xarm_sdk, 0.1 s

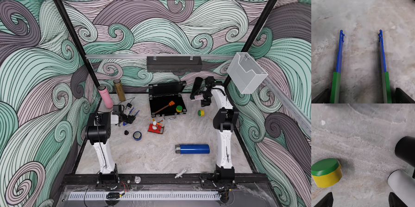R 536 -316 113, 25 2 -97, 97 -3 25, 71. L 468 267 14, 61 -34 -72, -48 -88 0, 81. Camera -131 56 876, 65 0 -76, 0 -100 -1
right.set_servo_cartesian([535.8, -315.8, 112.8, 165.4, -1.7, 88.9])
right.set_gripper_position(612)
left.set_servo_cartesian([468.0, 267.3, 13.8, 179.9, -44.2, -28.8])
left.set_gripper_position(693)

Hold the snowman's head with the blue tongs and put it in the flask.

right.set_servo_cartesian([504.9, -318.5, 88.3, 174.1, -0.5, 92.1])
right.set_gripper_position(613)
left.set_servo_cartesian([467.7, 267.3, 13.5, 179.8, -44.2, -28.8])
left.set_gripper_position(698)
